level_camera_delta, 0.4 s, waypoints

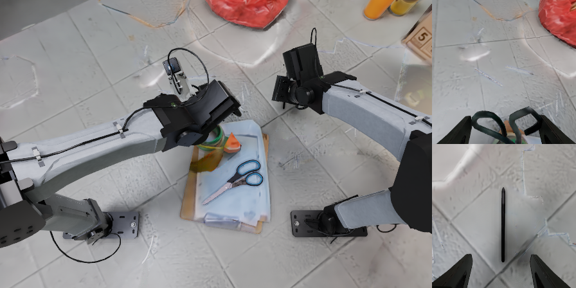R 220 629 376, 10 85 52, 98 1 -20, 67. L -75 541 310, -17 63 76, 94 -14 33, 74. Camera 705, 0 95 32, 100 0 0

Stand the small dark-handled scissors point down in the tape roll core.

R503550508498500500501 L511524494496504506496
